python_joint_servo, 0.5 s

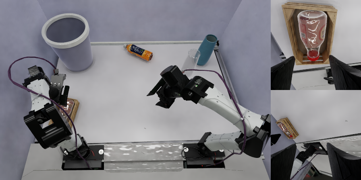R joints 47 72 72 -55 1 86, 199 -47 230, 40 38 -83, -51 -66 -55, 59. L joints 30 85 65 -59 9 37, 232 437 120, 24 -4 -97, -14 -99 0, 66. Camera -171 49 956, 50 -1 -87, -2 -100 0
right.servo_j([0.821, 1.262, 1.263, -0.965, 0.022, 1.499])
right.gripper.move(0.059)
left.servo_j([0.526, 1.482, 1.135, -1.031, 0.152, 0.654])
left.gripper.move(0.066)

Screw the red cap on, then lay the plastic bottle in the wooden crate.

right.gripper.move(0.060)
left.servo_j([0.527, 1.479, 1.158, -1.064, 0.148, 0.657])
left.gripper.move(0.065)
